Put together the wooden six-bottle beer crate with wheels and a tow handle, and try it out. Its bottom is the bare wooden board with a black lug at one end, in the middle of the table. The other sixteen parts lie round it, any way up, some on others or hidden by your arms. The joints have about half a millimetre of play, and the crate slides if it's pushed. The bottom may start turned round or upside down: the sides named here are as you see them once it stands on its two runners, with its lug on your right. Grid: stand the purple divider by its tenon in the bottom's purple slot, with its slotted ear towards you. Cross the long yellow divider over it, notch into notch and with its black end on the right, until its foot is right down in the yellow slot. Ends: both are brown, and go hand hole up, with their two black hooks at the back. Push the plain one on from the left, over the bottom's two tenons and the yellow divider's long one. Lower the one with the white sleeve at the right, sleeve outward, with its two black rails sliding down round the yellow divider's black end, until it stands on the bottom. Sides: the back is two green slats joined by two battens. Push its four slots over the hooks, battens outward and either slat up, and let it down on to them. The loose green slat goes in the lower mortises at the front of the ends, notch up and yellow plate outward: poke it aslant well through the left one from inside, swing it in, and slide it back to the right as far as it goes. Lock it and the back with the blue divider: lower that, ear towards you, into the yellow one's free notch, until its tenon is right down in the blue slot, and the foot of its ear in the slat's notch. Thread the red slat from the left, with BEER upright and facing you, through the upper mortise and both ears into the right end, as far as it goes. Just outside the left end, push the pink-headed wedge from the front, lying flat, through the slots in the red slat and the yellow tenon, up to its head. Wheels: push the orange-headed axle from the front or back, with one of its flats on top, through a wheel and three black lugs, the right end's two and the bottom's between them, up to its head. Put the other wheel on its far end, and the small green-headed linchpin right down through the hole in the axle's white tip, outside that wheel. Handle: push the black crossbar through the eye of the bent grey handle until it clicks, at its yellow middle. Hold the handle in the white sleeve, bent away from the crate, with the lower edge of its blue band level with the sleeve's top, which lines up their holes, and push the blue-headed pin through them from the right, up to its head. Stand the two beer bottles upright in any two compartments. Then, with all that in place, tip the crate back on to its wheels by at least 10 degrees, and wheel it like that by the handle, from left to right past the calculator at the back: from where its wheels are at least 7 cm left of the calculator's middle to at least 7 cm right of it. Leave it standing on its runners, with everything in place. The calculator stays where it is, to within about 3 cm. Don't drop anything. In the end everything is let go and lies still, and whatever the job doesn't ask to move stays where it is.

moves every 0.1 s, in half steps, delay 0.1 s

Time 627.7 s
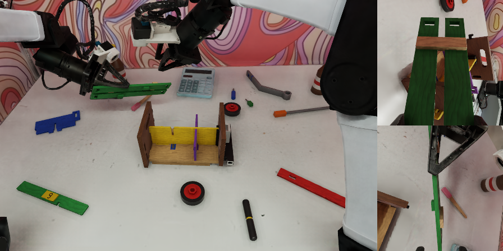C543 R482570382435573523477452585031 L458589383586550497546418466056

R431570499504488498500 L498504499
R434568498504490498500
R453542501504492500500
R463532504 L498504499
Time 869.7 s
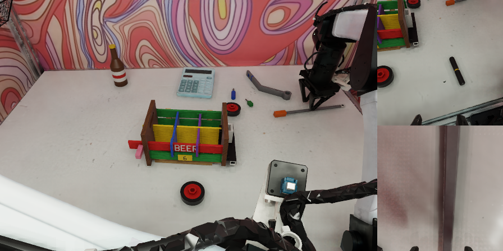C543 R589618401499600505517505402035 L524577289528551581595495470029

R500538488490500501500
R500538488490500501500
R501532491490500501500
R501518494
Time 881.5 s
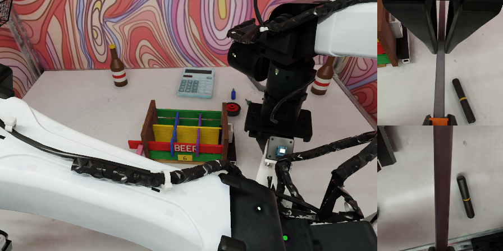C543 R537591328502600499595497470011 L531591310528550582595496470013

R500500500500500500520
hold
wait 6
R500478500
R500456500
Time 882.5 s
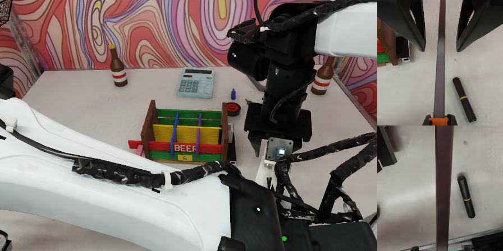C543 R537591328502600500595498470034 L531591310528551582595496470013

R502432501502500501500 L495492504503502502490
R506422497502500501500 L489488507508506502490
R511446490 L487488506506506501490
R510460511504500498500 L482486511508506502490
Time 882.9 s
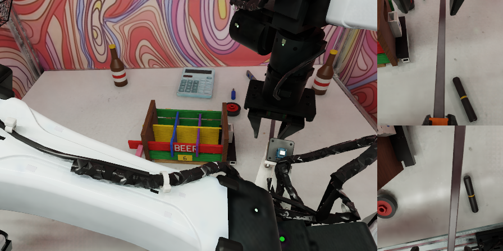C543 R535579331498600505595504470034 L531592310528550582595498468014

R509468536510500499500 L486480513509506501490
R505464556515500502500 L485482514509506501490
R504472576520498502540 L485482514511506502490
R504486585520498498540 L485482514512506500490
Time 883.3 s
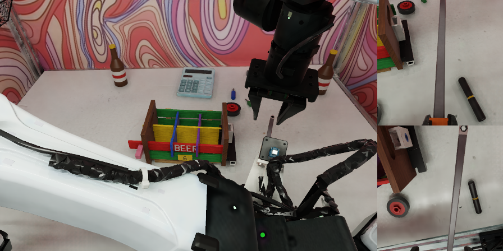C543 R534573336495599510595508469044 L528591311531549582593501465014

R500496595521496496530 L485482514512506500490
R501498574516496496510 L488482512510504499490
R500502579516496496505 L491480511510504499490
R499504585516498496500 L488480512510506499490
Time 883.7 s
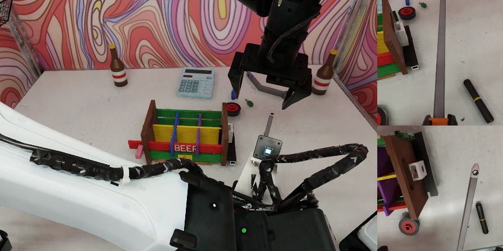C543 R533572347495598517595510470083 L526590312533547582592504461014

R500508599516498496500 L483484513510506499490
R500508579515498495500 L487484511508504498490
R502510580515498495500 L491482511508504498490
R500510583513498494500 L489482510510504499490
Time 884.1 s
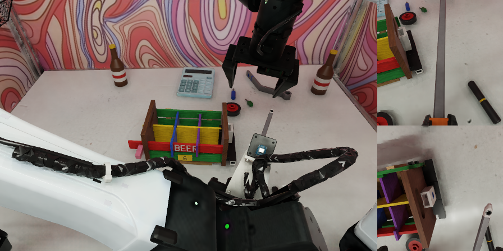C543 R532573358495598521595511470083 L524590314535545582591506458014

R500516599513498494500 L484484512510506499490
R502516580511498493500 L488484512508504498490
R505522575509498492500 L488482512508504498490
R505522579509498492500 L491482511508504498490
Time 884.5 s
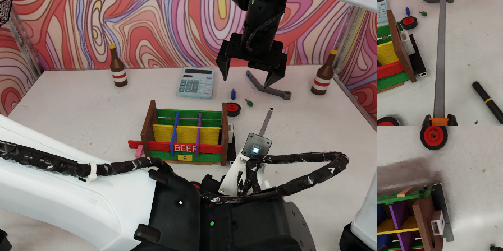C543 R530576370497597524595510471083 L523589315537543582589509455014

R503526594509498492500 L486486513510506499490
R504536593507498492500 L483484513512508500490
R506540582503498490500 L480482514512510500490
R507532564502498492500 L480478514512512500490
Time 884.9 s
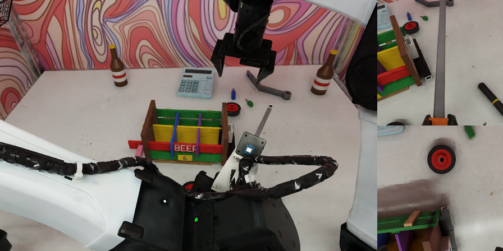C543 R529581382498597525596509472083 L520589316539541583587514453014

R508526553502500492500 L482476515513512498490
R511522541502500492500 L482478515514516499490
R513522538501500491500 L482480515513518501490
R513526533498500492500 L472478521519524504490
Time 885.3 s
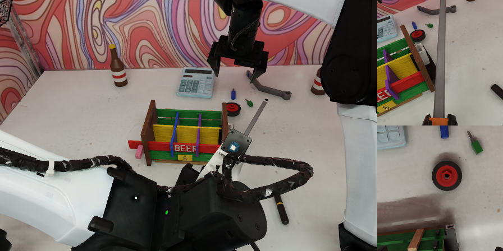C543 R528585389500597525596508472083 L515588319541536583584520450014

R514530531496500491500 L467472525523532504490
R516534523493500492500 L458468529528538507490
R517536519492500491500 L461460528531542506490
R517536515492500491500 L466454527534546506490
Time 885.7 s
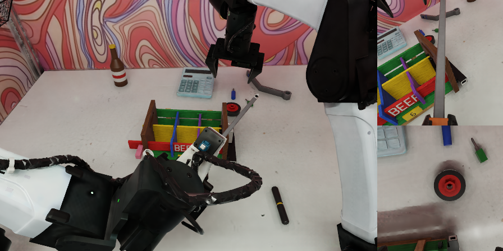C543 R527588393501597523596506472083 L504587325548531582576532444014

R516536509492500491500 L468452523535550507490
R518526506493500492500 L467454520537552508490
R518516506497500494500 L468454516538554510490
R517510507 L470456512540554511490
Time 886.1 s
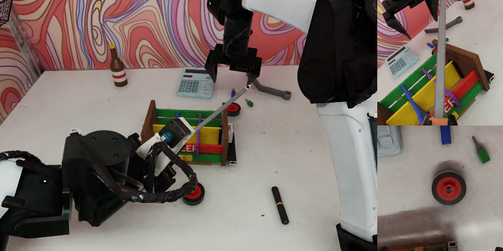C543 R527592394502598520596503472083 L493584333558524578563546438014

R517508507 L473460507540556511490
R515508506 L476468502537558512490
R515508506 L479474497536558514490
R515508506 L482476492533558515490
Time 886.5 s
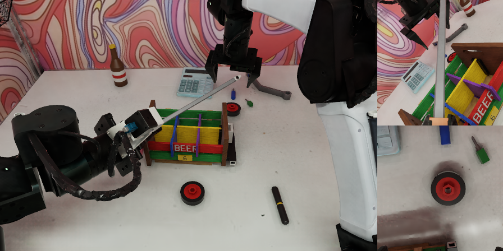C543 R528592394503598520596503472083 L482579340568517572550561439014

R510508503 L484482488532558516490
R503508502 L483486485531558518490
R500506500 L481488484531558518490
R498504499 L479482485532560516490
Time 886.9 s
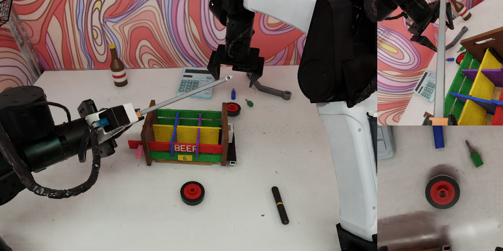C543 R529593395505598520596501472083 L474577346576515563534573441014

L480472486532560512490
L498472480527554509490
L502476476524550507490
L502480476522546506490
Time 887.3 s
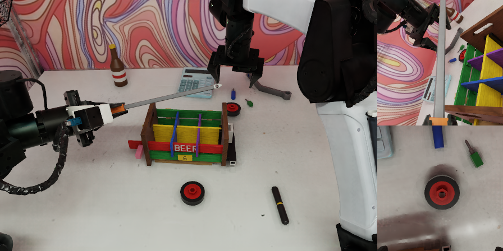C543 R530593395505598520596501472083 L466576349584515552519582446014

L495482485518538506490
L494484487516534505490
L498486483512530503490
L498490483511528502490
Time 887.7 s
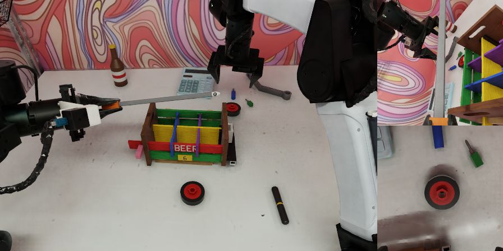C543 R530593395505598520596501472083 L464574350589515543509587451014

L498492487509526501490
L496490491508524502490
L496490491509524501490
L501492487505522499490
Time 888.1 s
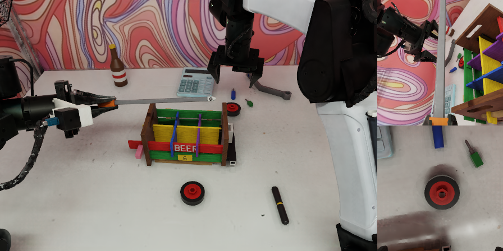C543 R530593395505598520596501472083 L462573351591515538503589455014

L506496482502518497490
L508496482499516497490
L507494483500514496490
L508492486500512496490
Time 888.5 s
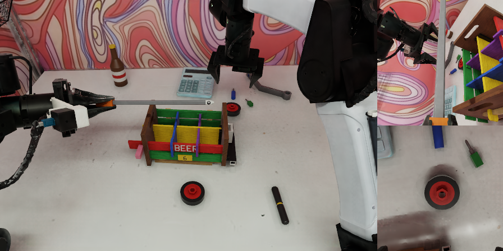C543 R530593395505598520596501472083 L461573351592516535501590457014

L507490488500512496490
L506492490500510496490
L504494493499508497490
L502498497
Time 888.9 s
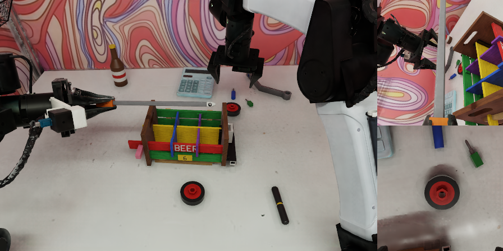C543 R530593395505598520596501472083 L462573349594515531500590457014

hold
hold
hold
hold
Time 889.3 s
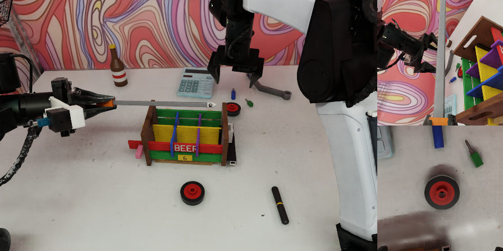C543 R530593395505598520596501472083 L462572349595514529500590457014

hold
R501522505
R502544508
R505574512
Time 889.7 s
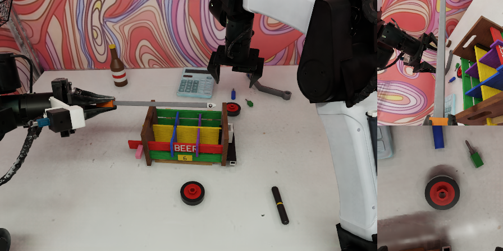C543 R529594395505598520596501472083 L462572349595514529500590456014

R505592515
R506586522
R506578525
R506568522
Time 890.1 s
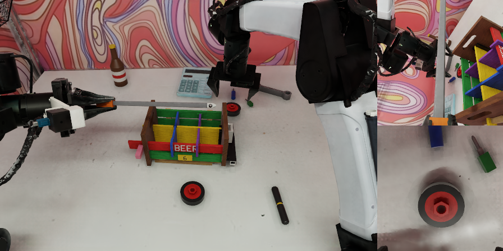C543 R530607396506598518596500471083 L462572349595514529500590456014

R505558519
R504544514
R504540509
R506536506
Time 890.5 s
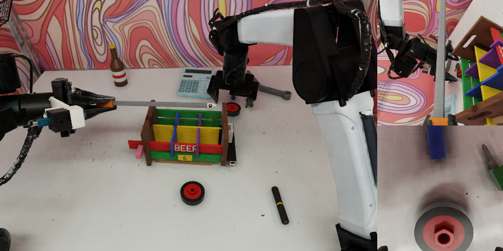C543 R530614399505598520596501471083 L462572349595514529500590456014

R507536504
R508536502
R508532498
R507532495
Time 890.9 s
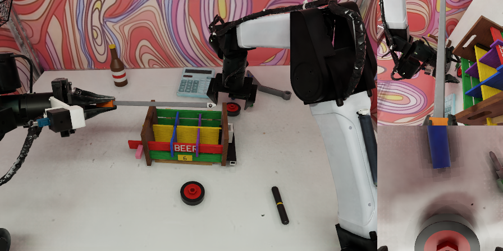C543 R530617400505598521596501471083 L462572349594514530500590456014

R507532495
R506532497
R507528495
R508522493
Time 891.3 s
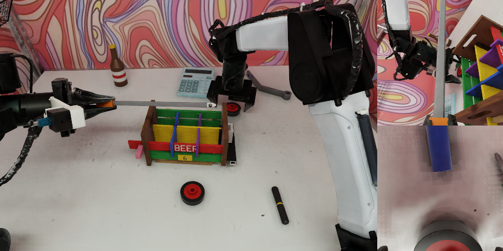C543 R530619401505598521596501471083 L462572349594514530500590456014

R508518493
R508516493
R509516492
R507514492
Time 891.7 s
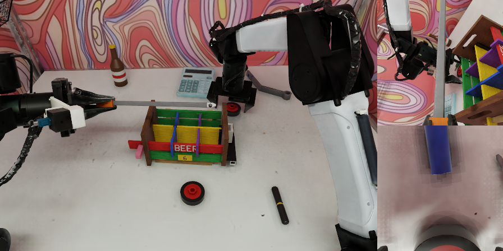C543 R530620401505598521596501471083 L462572349594514530500590456014

R503508495
R498504499
hold
hold
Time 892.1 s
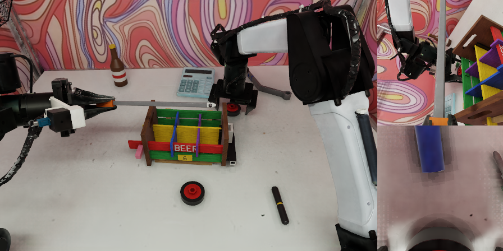C543 R531622400505598520596500472083 L462572349594514530500590456014

hold
hold
R498500499500500500460
R499500497498500499460
R499500497498500499460
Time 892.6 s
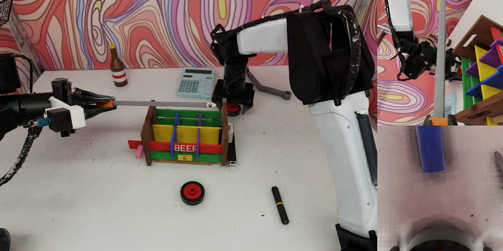C543 R531622400505598520596501472059 L462572349594514530500590456014

R498500499500500500460
R498500499500500500460
R500500500500500500460
hold
